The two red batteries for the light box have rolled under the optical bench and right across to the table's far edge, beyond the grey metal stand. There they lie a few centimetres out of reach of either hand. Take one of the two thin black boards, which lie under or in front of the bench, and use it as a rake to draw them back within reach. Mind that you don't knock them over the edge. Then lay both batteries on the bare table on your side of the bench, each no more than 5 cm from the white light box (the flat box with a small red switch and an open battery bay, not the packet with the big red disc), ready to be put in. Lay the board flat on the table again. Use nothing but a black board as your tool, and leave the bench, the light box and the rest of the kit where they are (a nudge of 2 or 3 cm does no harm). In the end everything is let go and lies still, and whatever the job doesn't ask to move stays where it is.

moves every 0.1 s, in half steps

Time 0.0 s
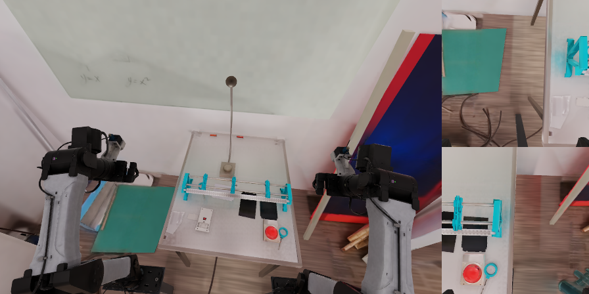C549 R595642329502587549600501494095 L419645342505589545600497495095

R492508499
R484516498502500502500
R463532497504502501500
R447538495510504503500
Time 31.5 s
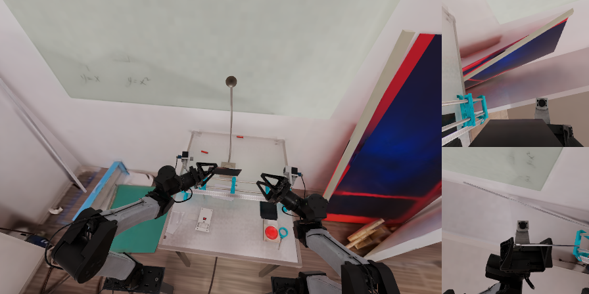C549 R539649341419486558501597525094 L501654356588500548511403479078

R471500498 L493458446507498473490
R467500498 L493474442503498477490
R480498501 L494478454504498483490
R482496502500506500500 L490478467504498487490
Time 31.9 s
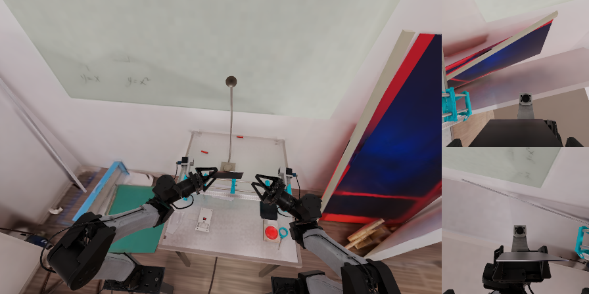C549 R534650340419487557501597524094 L502652350587492548502402479078

R480494501500506500500 L487480473505496489490
R478494499 L489486473505498491490
R480490499 L491490473503498494490
R486488500504506501500 L491490475503498494490
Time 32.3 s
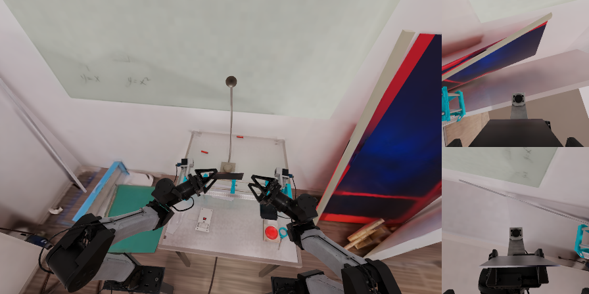C549 R531651340419488557502597523094 L502651348587489548499402479078

R484486500504504501500 L487490479503498496490
R484486500 L486490484
R484486500 L486492486
R490486501 L486494488
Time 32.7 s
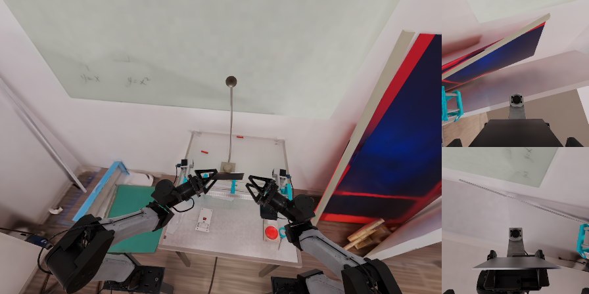C549 R529651339419488558502597524094 L502650347587488549498402479078

R494488503 L486494488
R498488502 L491494489
R496486502 L493496495
R496488501
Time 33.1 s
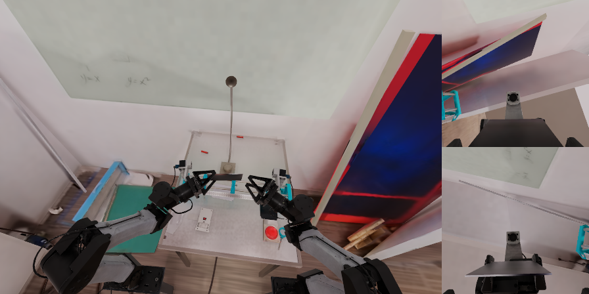C549 R529651339420487558502597524094 L500649345586486548497403477078

R496488501
R496488501
R498488502
R500488502
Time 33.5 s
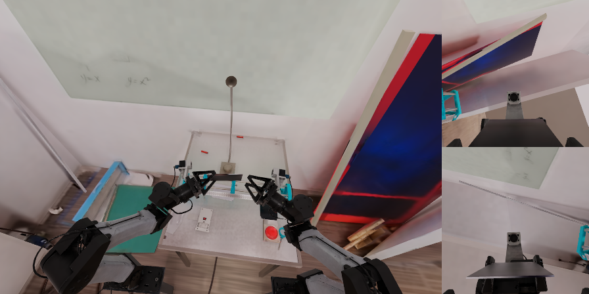C549 R528651340420487559502597524094 L500649345586486549497403477078

R500490500
R500494500
R500496498
hold
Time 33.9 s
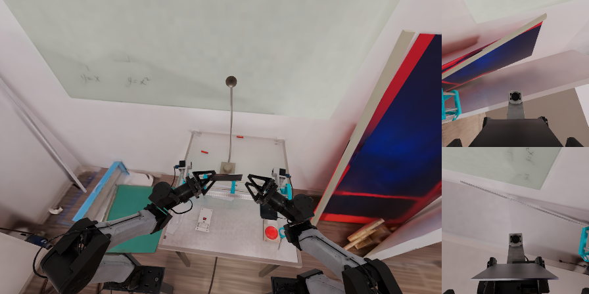C549 R528650340420487559502597525094 L500649345586486549497403477078

hold
hold
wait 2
R490498503500496498500
R479496509499492496500
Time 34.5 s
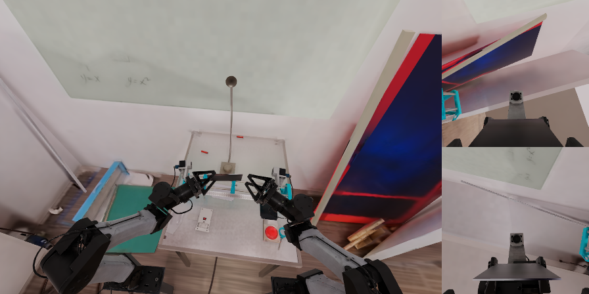C549 R528649340420486559502597525094 L500649345586486549497403477078

R471496512499490494500
R467508512497490494500
R469518510495490495500
R475522509493492495500
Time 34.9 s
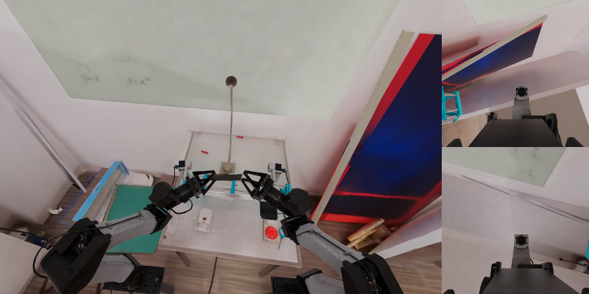C549 R524647342418486556502596527094 L500650346586486550498403477078

R478518505494494497500
R476516503494494497500 L504498498
R474516501494494497500 L504498498
R470516500494492497500 L505498495
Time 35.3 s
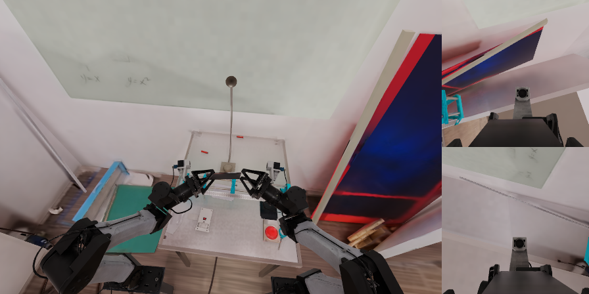C549 R523647344419487557504596527094 L499650347585486551498403477078

R469516498496490499500 L507498493
R471518494496490499500 L509498491
R474518489494488499500 L509498489500508500490
R476514487496486499500 L510496487500508500490
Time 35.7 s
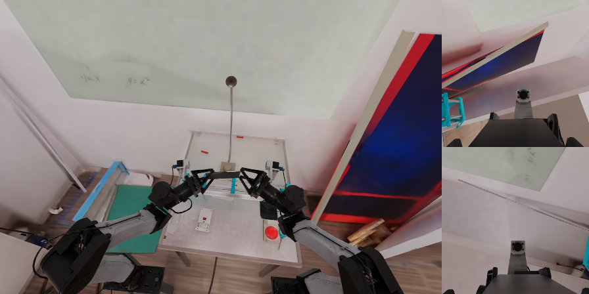C549 R522647345420487559505596527094 L499650347584487553499403477078

R476514485496486499500 L510496487500508500490
R476514485496486499500 L510496487500508498490
R476512485496486499500 L510496487500508498490
R478510485496486501500 L510494487502508498490
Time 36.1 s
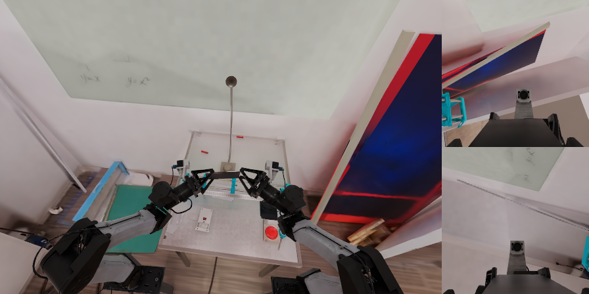C549 R522648345420488559505596526094 L499650348584488553500403478078

R478508485496486501500 L510492487502508498490
R478508485496486501500 L510492487502508498490
R480508482496486499500 L510492487502508498490
R480508482496486499500 L510492487502508498490
R480508482496486499500 L510492487502508498490
R480508482496486499500 L510492487502508498490
R480508482496486499500 L510492487502508498490
R480508482496486499500 L510492487502508498490
R488508483496490501500 L510492487502508498490
R496508484496492501500 L510492487502508498490
R506508483496494501500 L510492487502508498490
R512508484498496500500 L510492487502508498490
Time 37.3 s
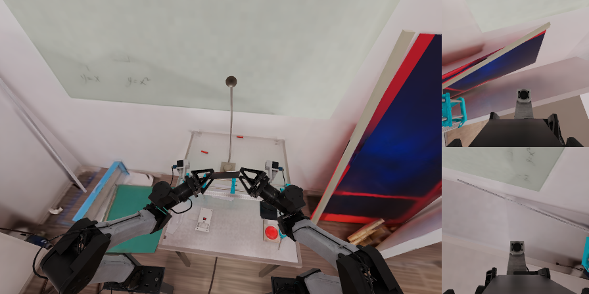C549 R522648345420488559505596527094 L499650348584488553500403478078

R518508484498498500500 L510492487502508498490
R522508485 L509492489502508498490
R519508490 L505494491502506498490
R523508493496504501500 L493494507
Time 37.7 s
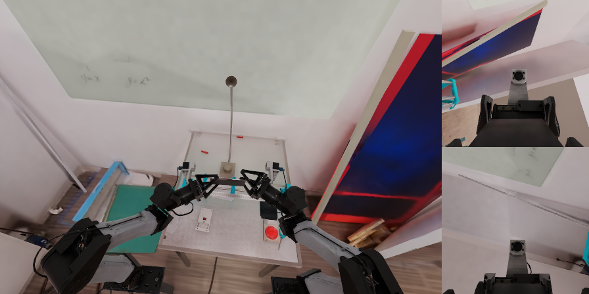C549 R522647343418487556504596528094 L503650341590487541496403477078

R532508498496508501500 L478496533500482498490
R536508501496512501500 L475498538500478498490
R535510504496512501500 L478500535500480500490
R529516506494512501500 L483500526500484500490
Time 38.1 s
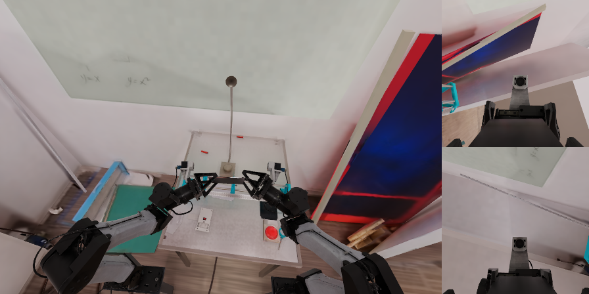C549 R523646342418487556504596528094 L502649343588486545496403477078

R527516507494510501500 L490500517500488500490
R525516507494510501500 L495502511500494500490
R525514507496510501500 L497502506
R525514507496510501500
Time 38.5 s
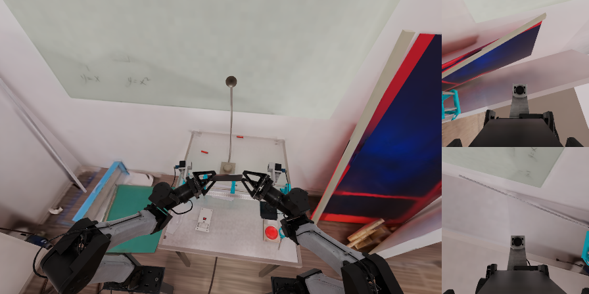C549 R524648342419488557505596527094 L500649345586486548497403477078

R521508505496508501500
R512500502
R506498503
R502502504
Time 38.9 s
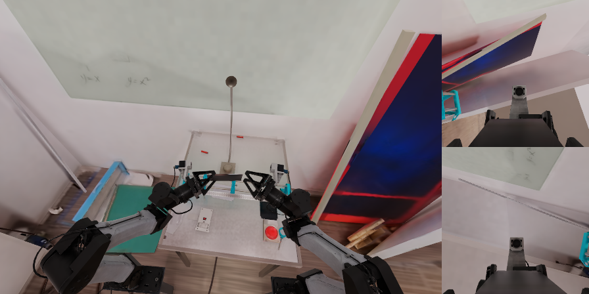C549 R526648342420488558505596527094 L500649345586486549497403477078

R502506504
R502506504
R500504502
R500502502
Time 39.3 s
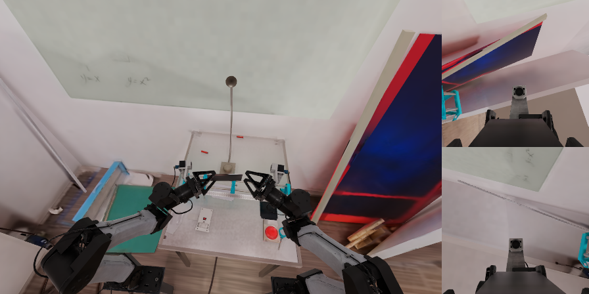C549 R526648343420488559505596526094 L500650345586486549497403477078

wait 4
R496502502
R492504503
R486504504498496500500
R480504505498494500500
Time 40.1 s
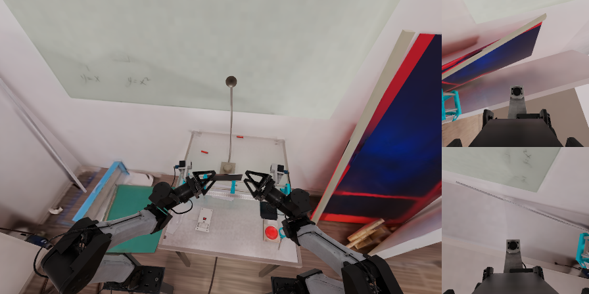C549 R526650343421489560505597524094 L500649345586486549497403477078

R474500503500492500500
R468492500502490500500
R472482500504492501500
R471480498506490501500
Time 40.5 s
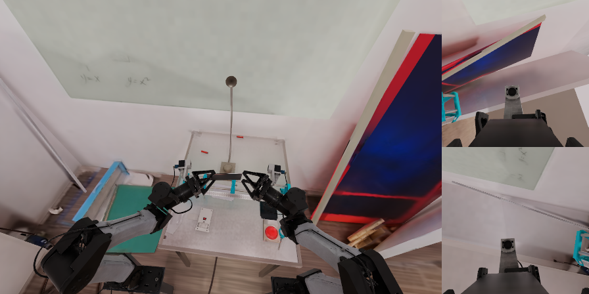C549 R525651344420491560506597522094 L500649346586485549497403476078

R469482496504490501500 L504502498
R465484496504488501500 L504504498
R467484492506488501500 L504504498
R465484490506486499500 L505504495
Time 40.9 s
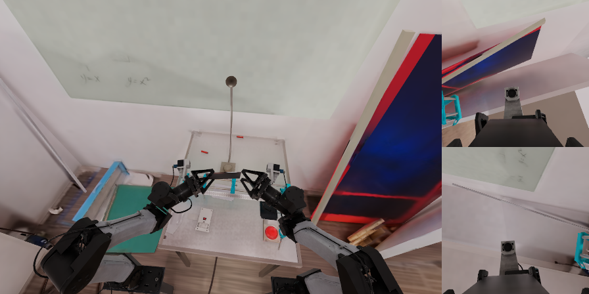C549 R524651346421491560505598522094 L499649347585485551497403476078

R462484487506484499500 L507504493
R462486487506484499500 L507504493
R464486484506482499500 L507504491
R465486482506482499500 L509506491498506502490
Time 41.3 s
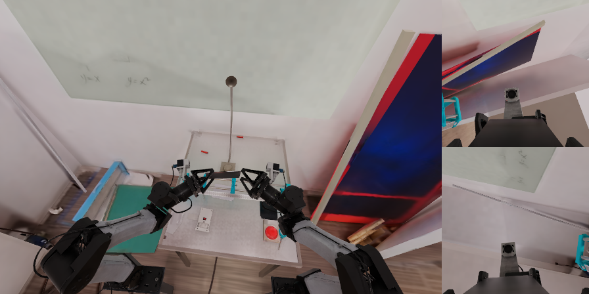C549 R523651346421490561505598522094 L499649347584485552497403476078

R465488480506482499500 L509506491498506502490
R465488480506482499500 L509506491498506502490
R465488480506482499500 L509506491498506502490
R467488480506482499500 L509506491498506502490
